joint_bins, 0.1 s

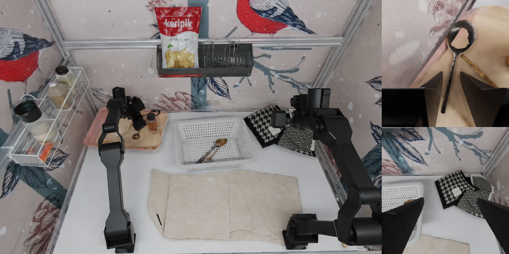R joints 0 71 75 -44 1 0, 356 -309 295, 76 -1 -65, -1 -100 0, 86. L joints 9 150 131 -39 23 65, 622 333 36, 54 -32 -78, -79 -51 -33, 27. Camera -199 71 899, 65 -1 -76, -2 -100 0

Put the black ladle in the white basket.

128 128 128 128 128 128 255 128 128 128 129 128 128 80
